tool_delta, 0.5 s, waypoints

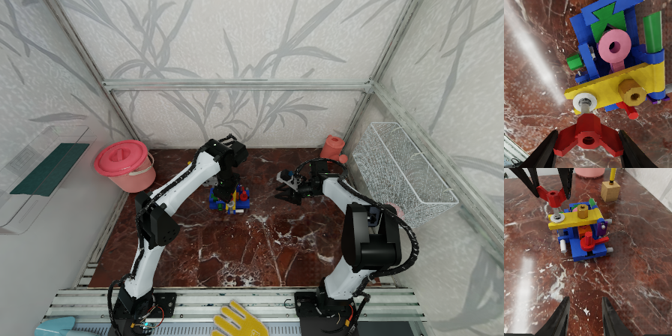R 107 665 417, -84 51 19, 22 0 98, 32. L -88 650 395, 4 100 0, 33 -2 94, 53. Camera 797, 0 77 64, 100 0 0

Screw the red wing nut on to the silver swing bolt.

R501500500500500501499 L501498511503504501490
